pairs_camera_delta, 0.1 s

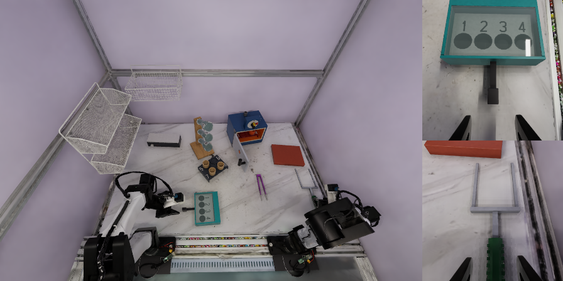R 527 289 840, -3 -16 99, 100 -2 2, 46. L -158 311 801, 64 44 63, 8 77 -63, 42. Camera 882, 1 -63 -78

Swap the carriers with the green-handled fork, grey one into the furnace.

R: position x=+2 y=+10 z=+13 rotation rx=-0.2 ry=+0.1 rz=+0.0 grip=-1 | L: position x=+0 y=+0 z=+0 rotation rx=+0.0 ry=+0.0 rz=+0.1 grip=+1
